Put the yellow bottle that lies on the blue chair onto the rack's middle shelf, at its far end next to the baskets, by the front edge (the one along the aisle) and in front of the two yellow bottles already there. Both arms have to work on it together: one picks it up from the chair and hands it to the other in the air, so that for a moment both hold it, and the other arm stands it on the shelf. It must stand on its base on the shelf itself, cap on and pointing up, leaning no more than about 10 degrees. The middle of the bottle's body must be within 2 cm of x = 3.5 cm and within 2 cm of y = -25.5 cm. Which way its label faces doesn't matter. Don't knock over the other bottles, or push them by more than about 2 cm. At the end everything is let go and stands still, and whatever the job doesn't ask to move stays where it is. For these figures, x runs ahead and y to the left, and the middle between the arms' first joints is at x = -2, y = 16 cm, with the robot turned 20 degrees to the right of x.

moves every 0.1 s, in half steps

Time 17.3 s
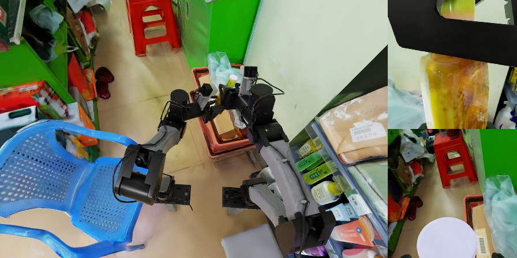C562 R529645370466527590592527527063 L528665366593508537537494407042

R501468506508502501500 L500482500507498497490
R501472506508502501500 L500480500508500497490
R501480504506502501500 L500480500508500497490
R501482504506502501500 L500480500508500497490
R501482504506502501500 L500480500508500497490
R501482504506502501500 L500480500508498497490
R501482504 L500482500508498497490
R501482504 L500480500508498497490
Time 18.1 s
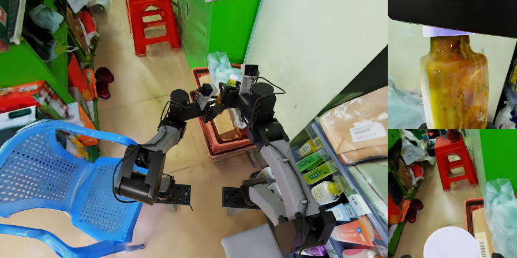C562 R529644371466525591592527527063 L528665366593508537537494407042

R501484504 L500480500507500497490
R501486504 L500480500507500497490
R501486504 L500480500508500497490
R501486504 L500480500508500497490
R501486504 L500480500508500497490
R501488504 L500480500508498497490
R501488504 L500480500508498497490
R501486504504502501460 L500480500508498497490
R502488502504502501460 L500480500508500497490
R502488502504502501460 L500480500507500497490
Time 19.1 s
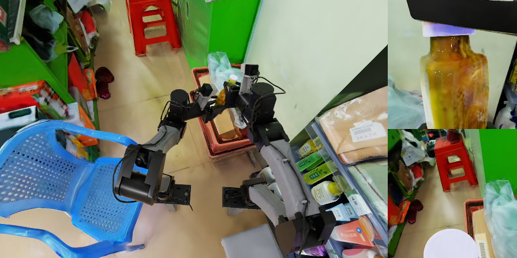C562 R529643371466524591592527527027 L528665366593508537537494407042

R500488502502502500473 L500480500508500497490
R500488502502502500474 L500480500508500497490
R500488502502502500474 L500480500508500497490
R500488502 L500480500508498497490
R500488502 L500480500508498497490
R502488502 L500480500508500497490
R502488502 L500482500508500497490
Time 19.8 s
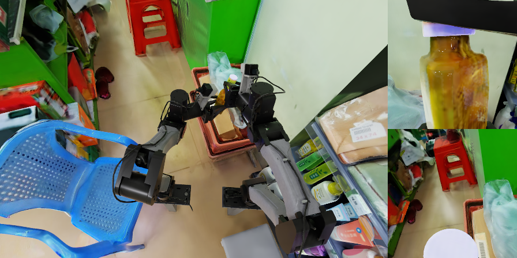C562 R529643371467525591593527527027 L528665366593508537537493407042

R502488502 L500482500508500499490
R502488502 L500482500508500499490
R502488502 L500482500508500499490
R502488502 L500482500508500499490
R502490500 L500482500508498499490
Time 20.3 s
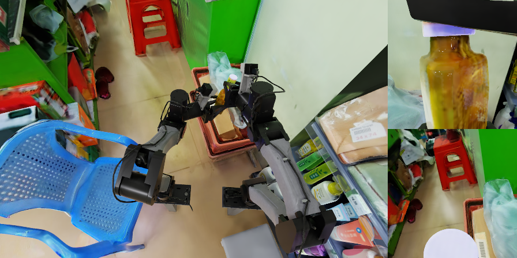C562 R529643371467525591593527527027 L528664366593508537538493408042

R502490500 L500482500508500499490
R502490500 L500482500508500499490
R502490500 L500482500508500499490
R502490500 L500482500508500499490
R502490500 L500482500508500499490
R502490500 L500482500508500499490
R502490500 L500482500508500499490
R502490500 L500482500508500499490
R502492500 L500484500508500499490
R502492500 L500486500508500499490
R502494500 L500488500506500499490
R502496500 L500488500506500499490
R502496500 L500488500506500499490
R502496500 L500488500506500499490
R502496500 L500488500506500499490
R502496500 L500488500506500499490
R502498500 L500490500506500499490
L502490500506500499490
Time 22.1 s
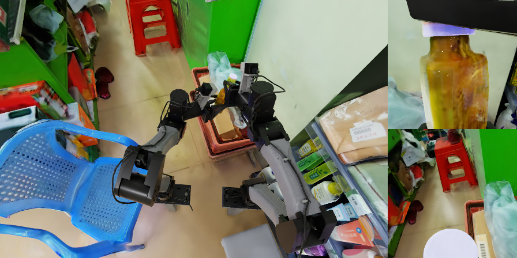C562 R529642371466524591592527527027 L528663366592507538538494408042

L502492500
L502494498
L502494498
R504502501 L502494498
R504502503 L502494498
R504504503 L502496498
R504504503 L502496498
R502504500 L502496498504502501540
R502504500 L502496498504502501540
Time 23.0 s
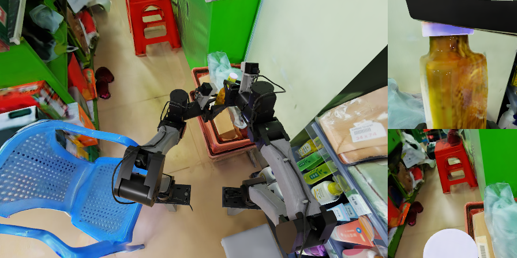C562 R529641371467523592593527526027 L528662366592506538539496408063

R502504500 L502496498502502500540
R496508497 L502504498498502500509
R494510497498494500490 L502510500
R492510497496494499490 L502512498494502501500
R491512495496492499490 L502514500492502501500
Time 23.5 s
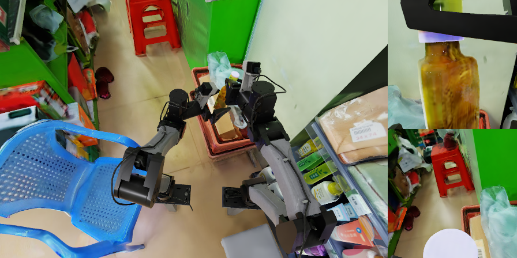C562 R530640372470522593593527524027 L528660366592504538538499408087

R491514495496492499490 L502516498492502501500
R491514495496492499490 L493514495492504503500
R489514494496492499490 L481514491492508503500
R501524490494500497490 L464512485492512503500
R516532484492508497490 L449516478488516502500
R540548478491520495490 L442518471485520504500
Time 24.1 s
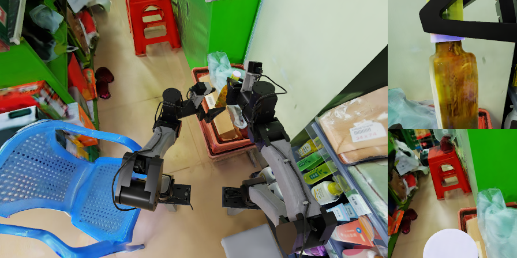C562 R532639372474520594594526521027 L522658365593503536536503407087

R553564471487530492490 L443520463483526504500
R576586465484542487490 L455522463481526503500
R591600459480552485490 L465522464480524501500
R605614449476560484490 L482524469480520499500
R614620442474566482490 L491524478480514499500
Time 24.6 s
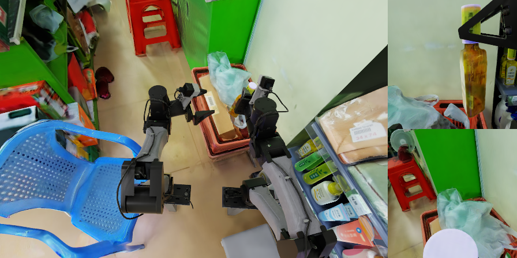C562 R548647365505520598597522490027 L514657361596504528527505404087

R619622437474568482490 L496524485480510499500
R621626433473570480490 L495524491480506499500
R622624427475572480490 L495524493480504499500
R623622421475574480490 L495522495480502499500
R626614415477574480490 L494522497480502499500
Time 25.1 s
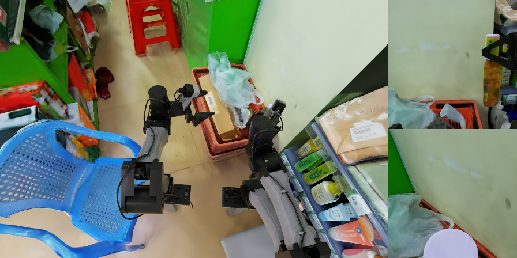C562 R570663353549523584584512448027 L514657360597504525525505403087

R626604412481574481490 L494524497480502499500
R618590414485568482490 L494524497480502499500
R609580421488562484490 L494524497480502499500
R596564435488552486490 L494524497480502499500
R589554446486544488490 L494524497480502499500
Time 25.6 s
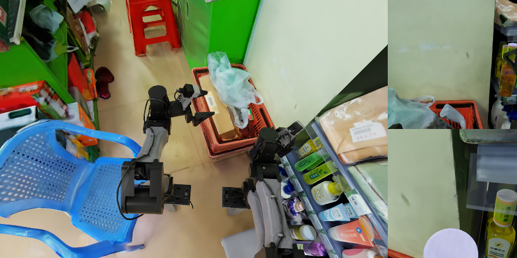C562 R593674337583517553552508415027 L514657360597504525525505403087

R576544463483534491490 L494524497480502499500
R568544478481526495490 L494524497480502499500
R554544492480516497490 L496520499484502500500
R545544499482508499490 L498516500488502500500
R530542504484500502490 L500514500490502501500
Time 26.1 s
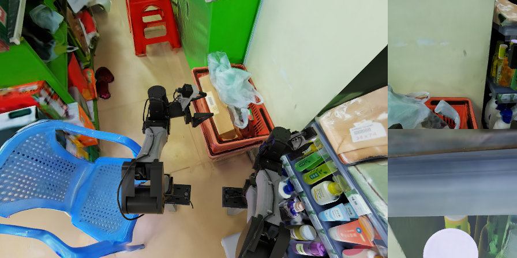C562 R608676331594514531530507405027 L513658359597505524524499403087

R523540505483498504490 L500512502492500499500
R509540507481492503490 L499508504
R501542508481490505490 L499508504
R495540509479488505490 L499508504
R495544507479488507490 L499508504
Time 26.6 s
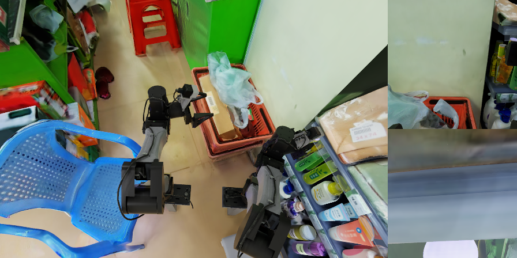C562 R610676332595512528528508404027 L513659359597505524524498403087

R495546507477490507490 L499508504
R493548505477490507490 L499508504
R493546505477490507490 L499508504
R493546505477488507490 L500508502
R493548507477488507490 L500506500
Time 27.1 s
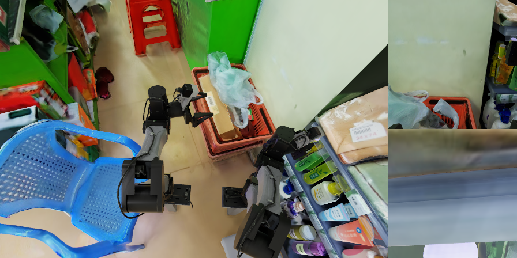C562 R611675332595512528528508404027 L513659360597505524524497403087

R493550507476488509490 L500506500
R493550505475490508490 L500506500
R493550505475490508490 L500506498
R493550505475490508490 L500506498
R493550507475488508490 L500506498
R493550507476488509490 L500506498
R493550507475488508490 L500506498
R493550505475490508490 L500506498
R493550505475490508490 L500506498
R493550505475490508490 L500506498
R493550507475488508490 L500506498
R493550507475488508490 L500504500
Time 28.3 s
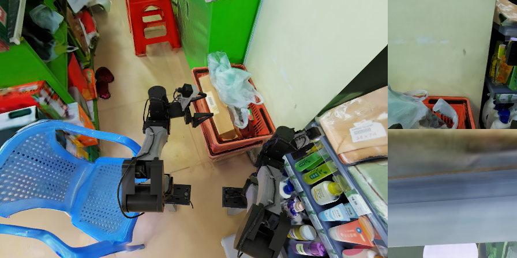C562 R611675332595512529528508404027 L513659360597505524524496403087

R493550507475488508490
R493550505475490508490
R493550505475490508490
R493548503477490507490
R494548501477492507490
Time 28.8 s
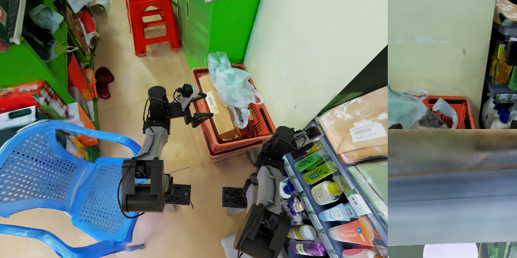C562 R610675332595512530529507405027 L513659360597505524524496403087

R494548501479492507490
R496544501479492507490
R496542501481494507490
R496542501481494507490
R494546501479494507490
R494550501481492507490
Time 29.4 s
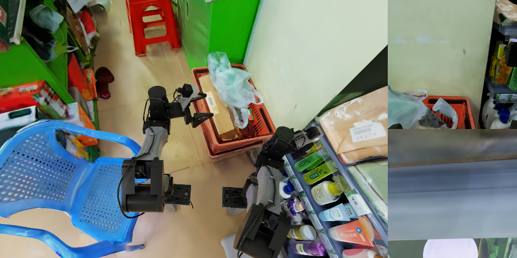C562 R610676332595512530529506405027 L513659360597505524524496403087

R494556501479492507490
R492558499478492509490
R494554499479494507490
R494552499481494507490
R492554499481494507490
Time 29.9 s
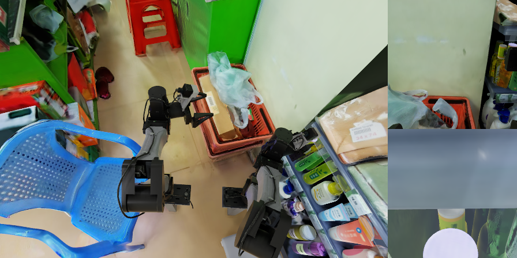C562 R610680332594515530530503405027 L513659360597505524524496403087

R492552499481494505490
R492550499483494506490
R492550499483494506490
R492548497483494506490
R492548497483494506490
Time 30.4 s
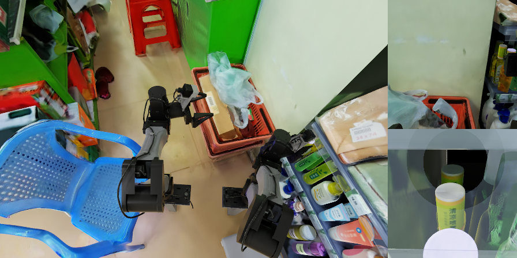C562 R610685331594518529530500404027 L513659360597505524524496403087

R492548497485494504490
R494546499485494504490
R492548497485494504490
R492552497483494506490
R491554495481494507490
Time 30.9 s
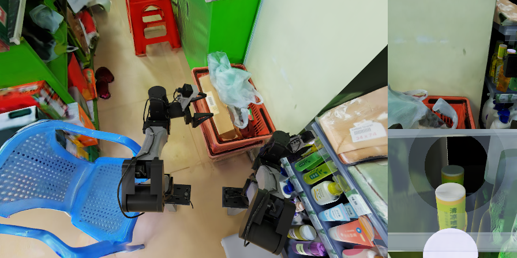C562 R610685332594515530530503405027 L513659360597505524524496403087

R500500500500500500490
R500500500
R500506500
R500506500
R500506500496500501532
R500506500496500501532
